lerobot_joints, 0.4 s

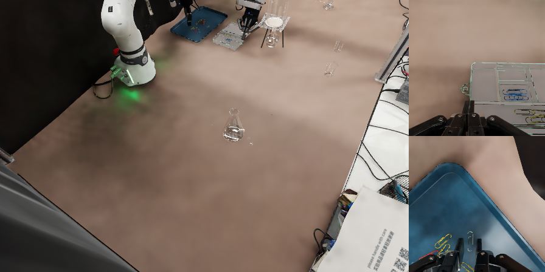R joints 39 33 50 -137 -51 149 -96, -48 -54 25, -1 0 -100, -71 70 0, 20. L joints -68 35 6 -118 -113 159 134, 300 -40 28, 0 -64 -77, -100 1 0, 2. Camera 845 -1142 900, -36 44 -82, 83 55 -7
{"right_j1.pos": 38.5, "right_j2.pos": 32.9, "right_j3.pos": 50.4, "right_j4.pos": -137.0, "right_j5.pos": -50.6, "right_j6.pos": 148.5, "right_j7.pos": -96.2, "right_grip.pos": 23, "left_j1.pos": -67.8, "left_j2.pos": 34.5, "left_j3.pos": 5.7, "left_j4.pos": -117.6, "left_j5.pos": -112.5, "left_j6.pos": 158.7, "left_j7.pos": 134.2, "left_grip.pos": 2}

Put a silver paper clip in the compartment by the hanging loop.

{"right_j1.pos": 39.7, "right_j2.pos": 34.1, "right_j3.pos": 48.9, "right_j4.pos": -136.4, "right_j5.pos": -52.1, "right_j6.pos": 148.9, "right_j7.pos": -95.1, "right_grip.pos": 23, "left_j1.pos": -67.8, "left_j2.pos": 34.5, "left_j3.pos": 5.7, "left_j4.pos": -117.6, "left_j5.pos": -112.5, "left_j6.pos": 158.7, "left_j7.pos": 134.2, "left_grip.pos": 0}
